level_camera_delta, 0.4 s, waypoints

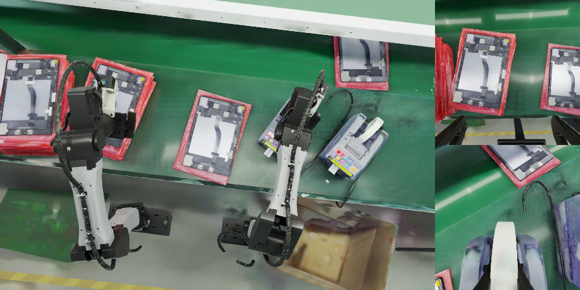R 265 1055 291, 40 77 50, 79 0 -62, 20. L -266 913 233, 5 88 47, 99 2 -14, 93. Camera 1219, 0 99 17, 100 0 0

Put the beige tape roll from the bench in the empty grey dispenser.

R503493500503501497480 L500500500
